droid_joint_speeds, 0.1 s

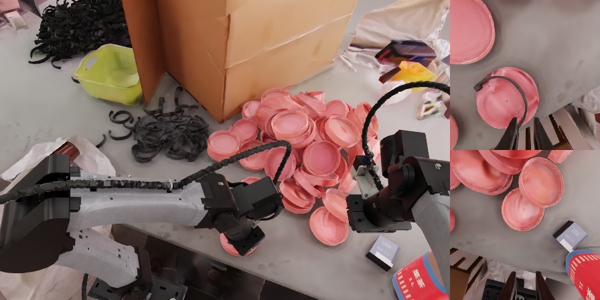R joints 7 68 64 -72 -2 -10, 225 -195 170, 23 7 -97, 30 -95 0, 21. L joints -54 75 45 -43 -6 -17, 171 24 77, 26 -19 -95, -59 -81 -1, 19. Camera -109 -8 717, 61 18 -77, 29 -96 0

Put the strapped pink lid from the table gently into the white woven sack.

[0.00, 0.00, 0.00, 0.00, 0.00, 0.00, 0.77, 0.16, -0.08, -0.01, -0.18, -0.24, -0.90, 0.76]
